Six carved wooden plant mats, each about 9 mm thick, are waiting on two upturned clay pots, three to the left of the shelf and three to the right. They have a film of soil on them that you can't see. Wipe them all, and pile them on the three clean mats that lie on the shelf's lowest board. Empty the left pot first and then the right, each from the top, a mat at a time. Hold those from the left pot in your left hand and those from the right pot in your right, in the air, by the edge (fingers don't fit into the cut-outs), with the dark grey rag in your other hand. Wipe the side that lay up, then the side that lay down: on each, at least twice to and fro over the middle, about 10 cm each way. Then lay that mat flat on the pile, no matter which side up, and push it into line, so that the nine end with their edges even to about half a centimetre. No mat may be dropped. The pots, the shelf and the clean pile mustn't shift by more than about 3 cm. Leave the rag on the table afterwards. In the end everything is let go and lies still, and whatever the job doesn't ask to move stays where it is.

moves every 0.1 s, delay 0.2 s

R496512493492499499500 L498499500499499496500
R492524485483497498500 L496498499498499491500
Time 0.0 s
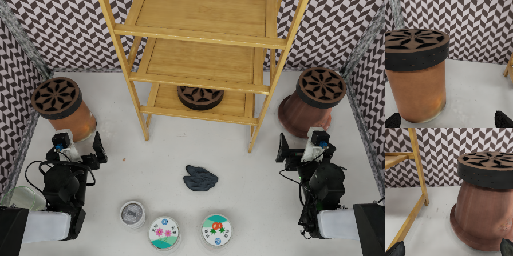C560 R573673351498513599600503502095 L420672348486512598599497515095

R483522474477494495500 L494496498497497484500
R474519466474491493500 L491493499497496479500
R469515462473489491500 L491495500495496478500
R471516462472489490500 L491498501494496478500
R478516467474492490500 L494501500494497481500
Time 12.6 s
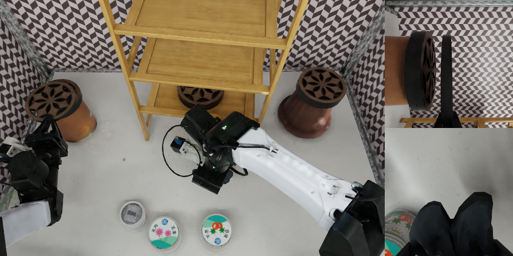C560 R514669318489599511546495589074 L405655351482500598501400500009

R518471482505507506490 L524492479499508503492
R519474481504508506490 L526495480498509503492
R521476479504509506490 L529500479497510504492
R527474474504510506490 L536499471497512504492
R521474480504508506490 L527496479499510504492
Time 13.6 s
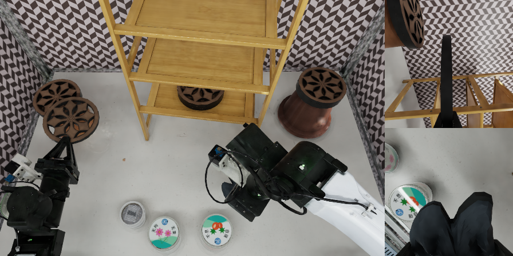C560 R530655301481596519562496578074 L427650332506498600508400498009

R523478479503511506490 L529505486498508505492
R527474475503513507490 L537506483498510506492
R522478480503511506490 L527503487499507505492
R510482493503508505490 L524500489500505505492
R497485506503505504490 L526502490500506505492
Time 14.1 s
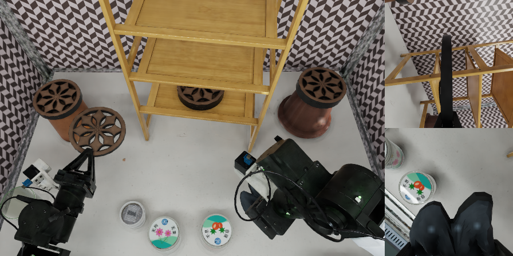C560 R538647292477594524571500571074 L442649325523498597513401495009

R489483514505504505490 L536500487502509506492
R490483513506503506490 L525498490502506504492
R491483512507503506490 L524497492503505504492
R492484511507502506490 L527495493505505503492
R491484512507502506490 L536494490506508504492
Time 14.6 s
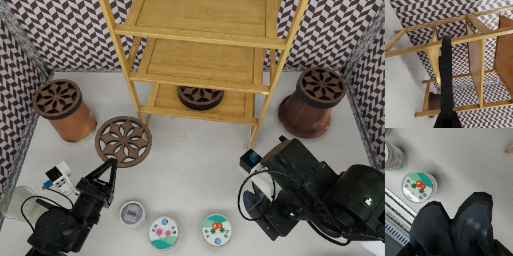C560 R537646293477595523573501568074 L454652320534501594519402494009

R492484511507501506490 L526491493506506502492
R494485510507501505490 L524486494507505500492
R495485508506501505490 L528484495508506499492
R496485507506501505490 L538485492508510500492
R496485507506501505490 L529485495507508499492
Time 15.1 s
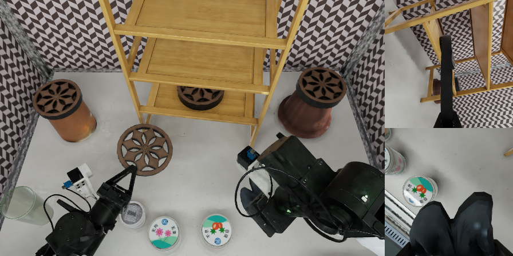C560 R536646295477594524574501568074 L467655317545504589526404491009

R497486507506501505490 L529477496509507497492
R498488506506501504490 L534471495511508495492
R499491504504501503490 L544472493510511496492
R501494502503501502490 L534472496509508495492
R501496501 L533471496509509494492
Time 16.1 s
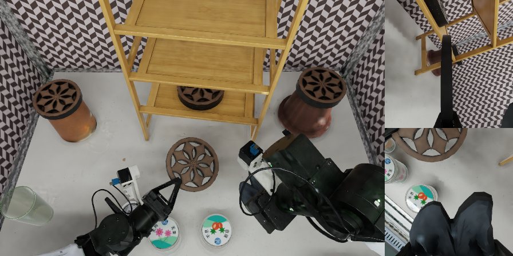C560 R534642296473592529574501567074 L494661311566506575533408479009

L520476497506506494492
L522479497506507495492
L520480497505506495492
L518480496505506495492
L518479496505506495492
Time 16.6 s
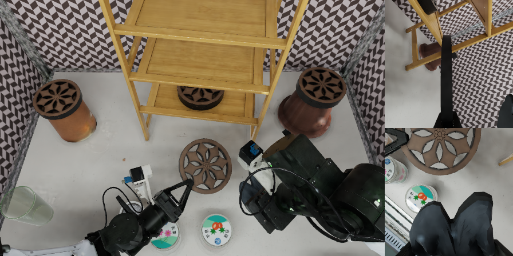C560 R535642296473592529574501567074 L499660310570504572532409474009

L517480497505505495492
L517481497504505495492
L516481497504505495492
L512480497504504495492
L510480498504503495492
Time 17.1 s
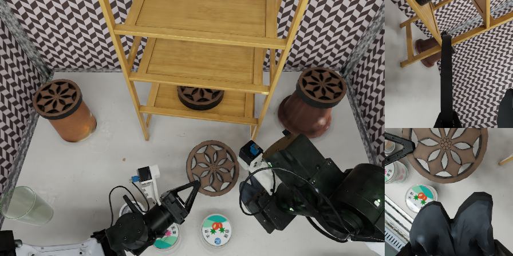C560 R535642296473592529574501567074 L503660310572503569531409472009

L508481498503503495492
L508481499503503495492
L508481499503502495492
L507481499503502495492
L506484499503502495492
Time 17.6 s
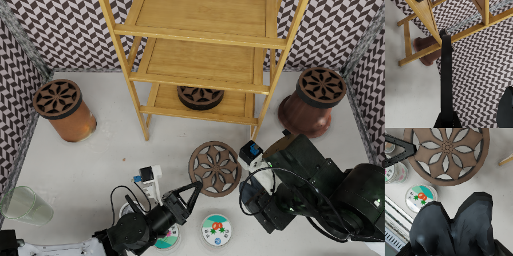C560 R535642296473592529574501567074 L504659309573503568530409471009

L503489499502501497492
L501494499
L501496500
L500498500
L500498500
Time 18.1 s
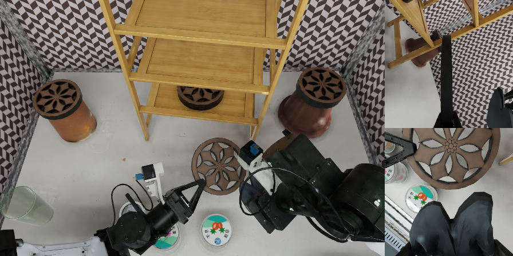C560 R535642296473592529574501567074 L505655309574498567527409469009

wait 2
R494513507
R487524513
R484528516
R479529520500499502490
R477528524501499503490
R480522520501499504490
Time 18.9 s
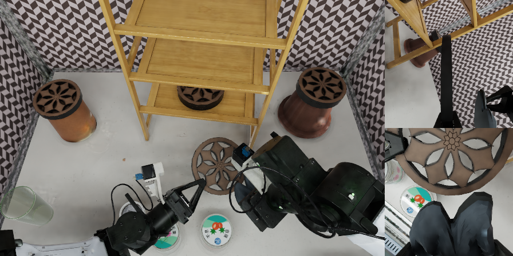C560 R531652300475593527574501567074 L505655309574498567526409468009

R481520518502499503490
R481518516502498504490
R482518515502498503490
R483518514
R477506520 L502497497
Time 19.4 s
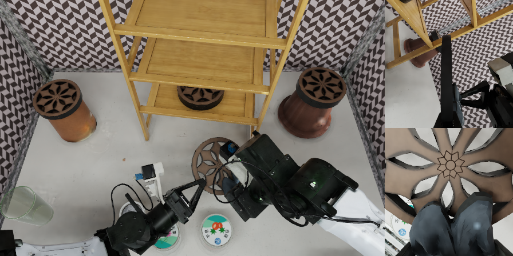C560 R526661306474592528575501566074 L505656310573500568529409470009

R472497527 L504494495501502496492
R473492526 L506491493502503495492
R471487528 L509488490502505493492
R472486528 L510488488503505493492
R476488524 L509488489503505493492
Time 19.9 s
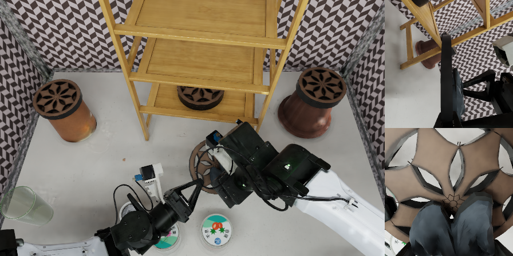C560 R518659314473592528575502567074 L505659310571504570533410472009

R476489525 L509488490503504493492
R478490525 L509488490503504493492
R480493522 L508488490502504493492
R498506503 L506487493502504494492
R516518483497499498490 L503485496503504494492
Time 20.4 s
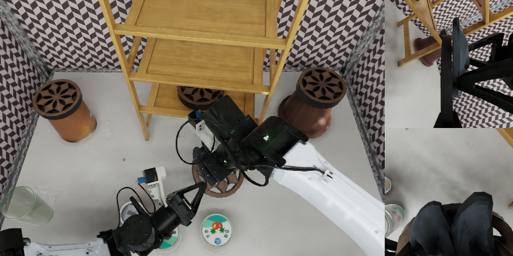C560 R508652324470591530574502567074 L506660308572504569532410472009

R523522476497499498490 L503485496503504494492
R527522471497499497490 L501481499504503493492
R526522471498499498490 L498480501504501493492
R524521473498499498490 L497480503504501493492
R526522472498499498490 L496479503504501493492
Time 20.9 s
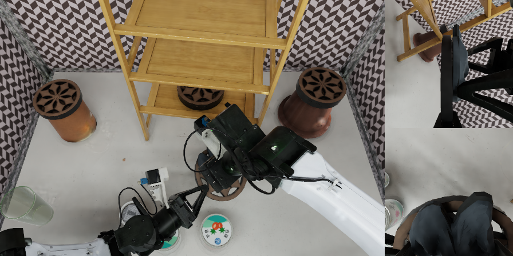C560 R515657316470591529574503567074 L507661307574505567532410471009

R526522472 L495478504504500493492
R524521473 L495478504504500493492
R507509492498499498490 L497480501503500493492
R489497511498499498490 L499482500503500493492
R481493521498499497490 L500485499503500493492
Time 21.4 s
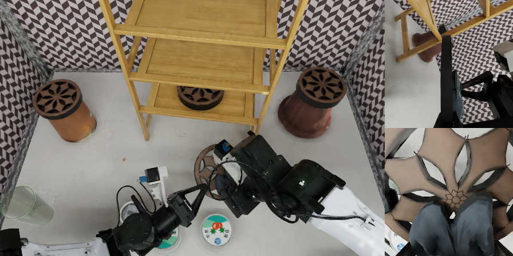C560 R524663307470591530574503567074 L506659308575504566532410470009

R475488526 L502485497503501493492
R475486528 L505486493503502493492
R477488526 L506486492503503493492
R476488527 L508488490503504493492
R476489526 L508488490502504493492
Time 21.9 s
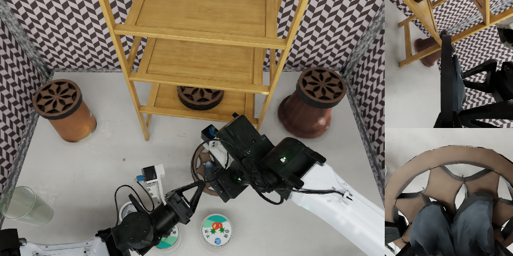C560 R515657317471591529574503567074 L505659309572504569533410471009

R477490525 L508488490502504493492
R495503506 L506487492503503494492
R514516486 L504486495503503494492
R522522477498499498490 L503486496503504494492
R527523472498499497490 L501482499504503493492
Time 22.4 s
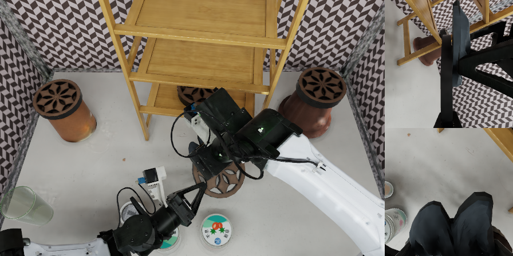C560 R510654322470591529574503567074 L506660308573505568532410472009

R526522472 L498481501504502493492
R524522474 L497480502504501493492
R526523472498500498490 L496479503504500493492
R527522472 L495478505504500493492
R525521473 L495478504504500493492
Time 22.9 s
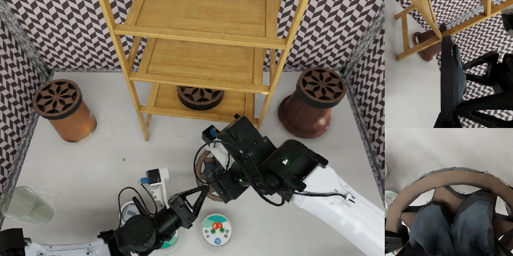C560 R519660312470591529574503567074 L507661307575505566532410471009

R520507479498499497490 L496479503520500508492
R515493485498500497490 L497481502536500523492
R515482486498500497490 L497484502549500536492
R517474483499500497490 L498487502556499544492
R518467482 L497491502559498549492
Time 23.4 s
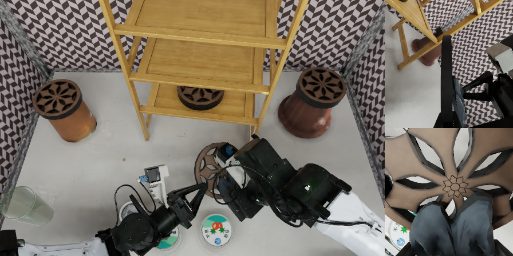C560 R527661304472592528574503567074 L506656308575500566548432445009

R519465481 L497498503560496553492
R521469478499500497490 L497502504560496555492
R523473476498500496490 L498504504561495556492
R525480473497500496490 L498504504560495555492
R526486472497500496490 L497504504555495551492
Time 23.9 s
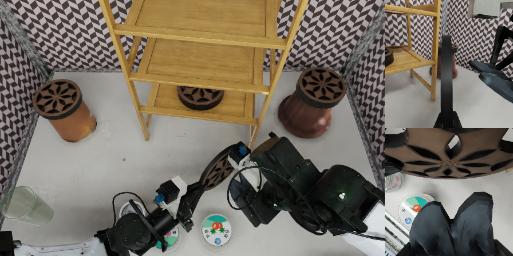C560 R532650300472591530575501567074 L506654308575497566566509425009

R522491476497500496490 L497506504543496542492
R513490485498499497490 L498507504544495543492
R505487493 L498507504548495547492
R499488500 L497507504548495546492
R496491503500499500490 L497507504542496541492
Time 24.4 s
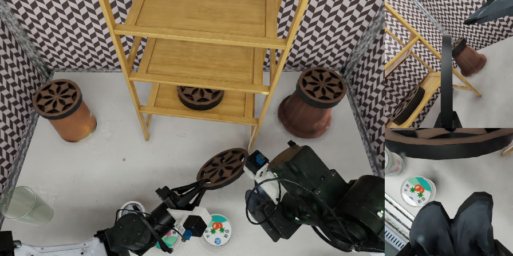C560 R538646293474592528575501566074 L506653307575496566542580457009

R495495504 L497507504535496535492
R494495504 L497507504530496530492
R495494504 L497507504520497521492
R495494504501499501490 L497507504523497524492
R494494505 L497507504529496529492
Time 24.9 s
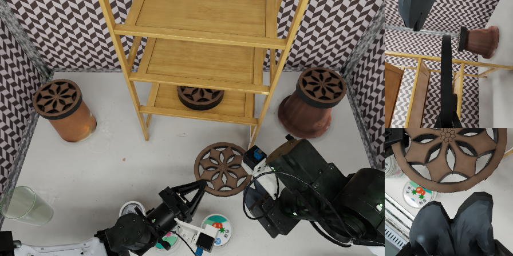C560 R536644295475593527575501566074 L507653307575496566506600500009

R493493506502499502490 L497507504533496532492
R493493505 L497507505524496525492
R495494504 L497507504514497516492
R496494503 L497507504506498509492
R496494502 L497507504502498505492
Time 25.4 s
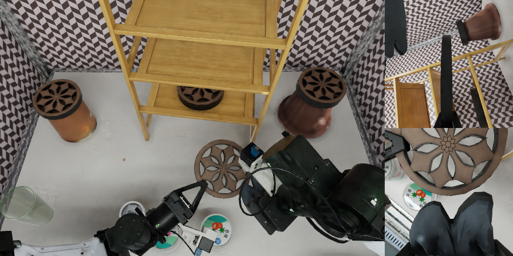C560 R536644296474593528575501566074 L507653307575495566479593531009

R497494502 L497507504500498503492
R497494502 L497507505499498502492
R497496502 L497507504498498502492
R498498501 L498507503498498501492
L499507502
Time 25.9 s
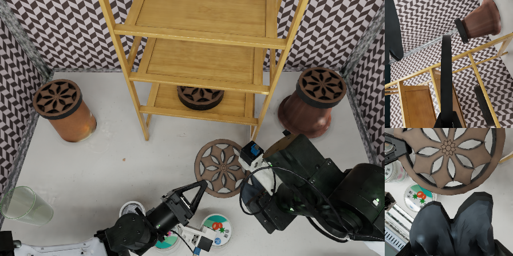C560 R535643296473592529575501566074 L506653308575495566476591534009

L499507502
L499506501
L499504501
L499503501
L499502500
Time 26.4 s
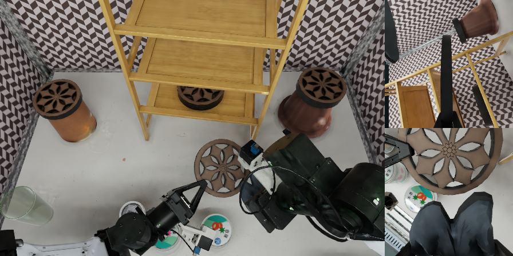C560 R535642297473592529574501567074 L506654308575496566475591533009

hold
hold
hold
hold
R493512506
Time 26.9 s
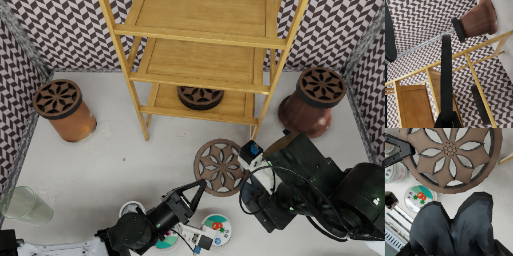C560 R535642297473592529574501567074 L506654308574497567475591532009

R487524512
R486528512
R484534514
R481534517500500501490
R485526513
R486524512
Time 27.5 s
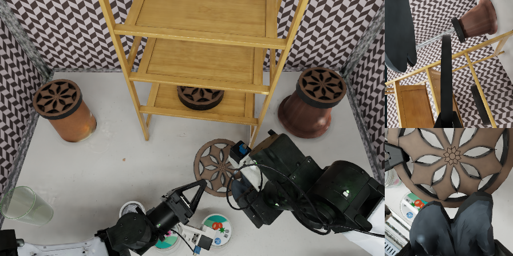C560 R530652301473592528574501567074 L506655308574497567475591532009

R487522512
R488524511
R488526511
R483511517 L501500498
R477499524 L504497497
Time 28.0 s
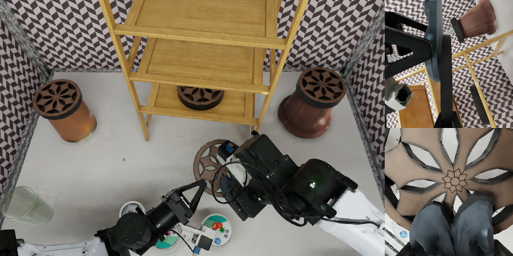C560 R525660306473592529574501567074 L506656309574499568473591531009

R477493524 L505493496502502497492
R476488526 L507490495502503496492
R477488525 L509490493502503496492
R481490522 L509491493502503496492
R482491523 L510491492502503496492
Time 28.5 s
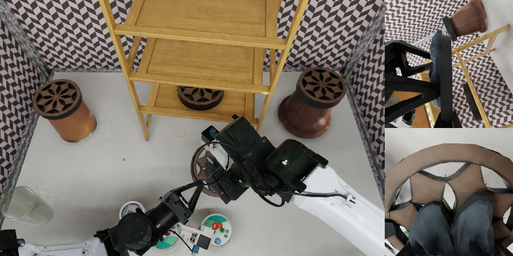C560 R515656316472591530574501567074 L505658309572502569470591529009

R482492522497501498490 L510491492502503496492
R484493520497500498490 L510491493503503495492
R501505501497500498490 L508489496503502495492
R520518481496500497490 L505487498503502495492
R528522472496501497490 L503485500503502495492
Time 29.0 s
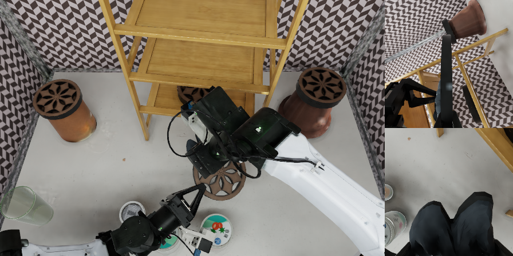C560 R506650326470590531573501568074 L506660307572503569469591529009

R532521468497501498490 L502482501504502494492
R530519470 L502480501504502494492
R527517473 L501480501504502494492
R527517473 L500480503504502495492
R527519472 L499481504504502495492
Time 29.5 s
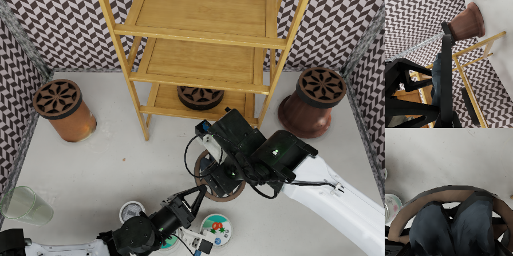C560 R518658313472592529573501568074 L506659307573503568470591529009

R527519473 L500483503503502496492
R509508492 L503485500503502496492
R490496512 L505487497503502496492
R481492521 L506490496503502497492
R478489525 L507490496503502496492
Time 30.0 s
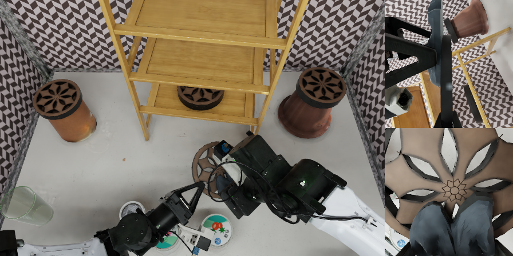C560 R523661308472591529574501568074 L505658309573502569470591529009

R479488525 L508490495503502496492
R481489523 L509490494503503496492
R481489524 L509490493503503496492
R481490523497501498490 L509490494503502496492
R483492521497501498490 L509490494503502496492
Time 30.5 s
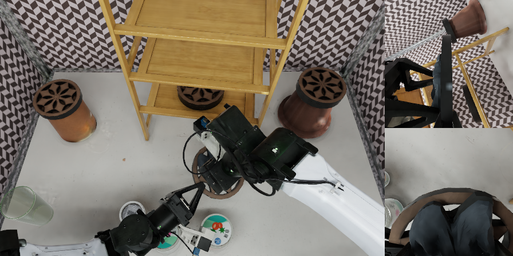C560 R511654320470590531573501568074 L505659308572502569470591529009

R501505501497501498490 L507489496503502496492
R520517481496501497490 L505486499503502495492
R529522472496501497490 L504485500503502495492
R532521469497501498490 L503482501504502494492
R530519470 L502481502504502494492
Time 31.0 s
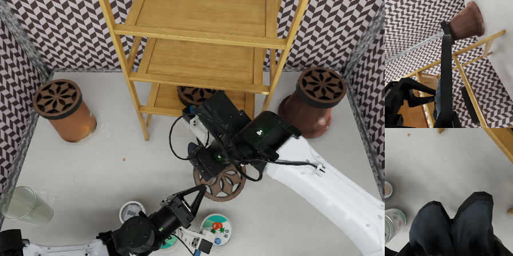C560 R510654321472591529573501568074 L506660307573504569469591528009

R527517473 L502481501504502494492
R527518473 L501481503504502494492
R527518473 L500481504504502495492
R525518474 L500482504504502495492
R523499477 L500482503504502495492
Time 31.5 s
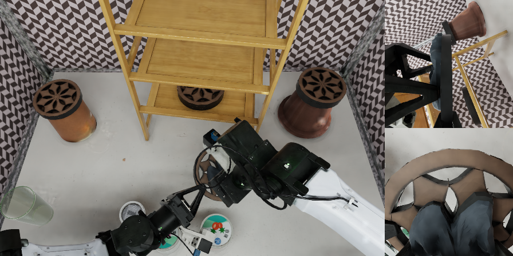C560 R521660310472592529573501568074 L506659308573503568470591529009

R521482482 L500483502503502496492
R518476484499502499490 L500485503503502497492
R523472479 L498488503501499496492
R528473474499502498490 L496494504499497497492
R531477470498502497490 L495498504497495497492
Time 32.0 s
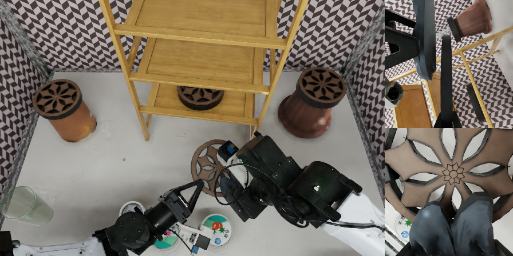C560 R527654303470590531573501568074 L504656309573499568473591530009

R534482466498502497490 L490495507495492495492
R536488463497502497490 L484494511494489493492
R537493463497502496490 L481494513493487492492
R538495463497502496490 L477494515492485490492
R537496463497502497490 L474495517491483489492
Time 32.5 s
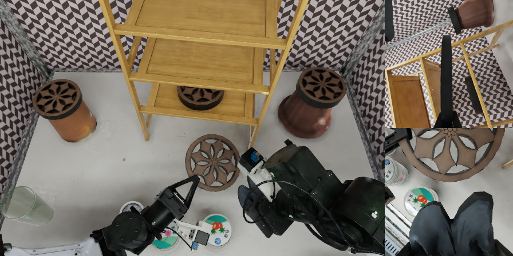C560 R537645293469590532573501568074 L501653311567497574477594524009

R528499473497502497490 L470495519491482487492
R519502483497502497490 L468495520491481487492
R511504492497502496490 L475499516493485490492
R506505496497502497490 L478499514494486491492
R505505497498502497490 L480500513495487491492
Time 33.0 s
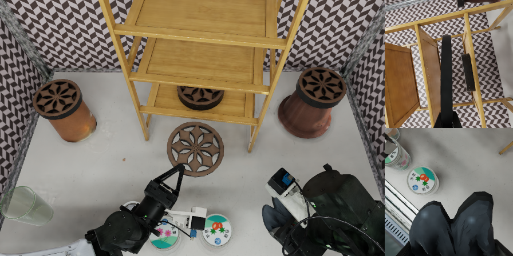C560 R545643284468589532573501568074 L491649317550495586488599512009

R505504497499502498490 L480499514495487491492
R504503498499502498490 L484498511497490493492
R504503499 L491497511498492494492
R503502499 L496495511498494495492
R501502499 L499494513498494495492
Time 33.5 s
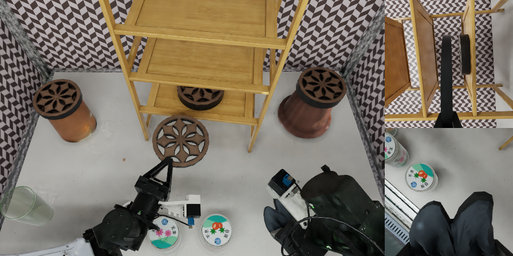C560 R546643284471590531574501567074 L486650321539496592495600506009

L501493514499494495492
L503494513499495496492
L504495511499496497492
L506494510500497498492
L505494508
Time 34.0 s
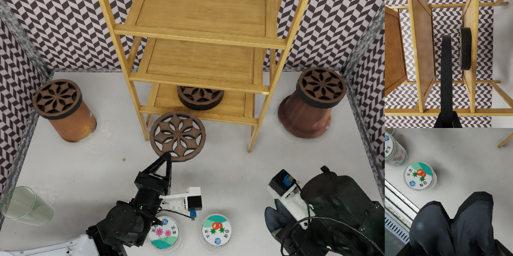C560 R546644284471591531575501567074 L485649324534497594499600504009

L504496507
L502496505
L503496505
L503496505
L503496505
L502496504
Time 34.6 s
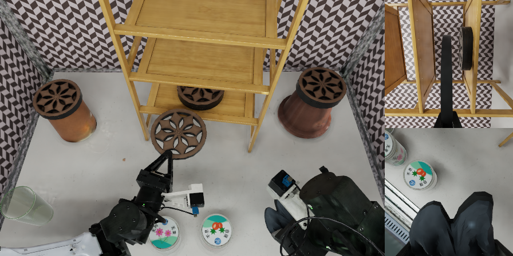C560 R546644283472591531574501567074 L486649325533497594499600504009

L501497503
hold
hold
hold
hold
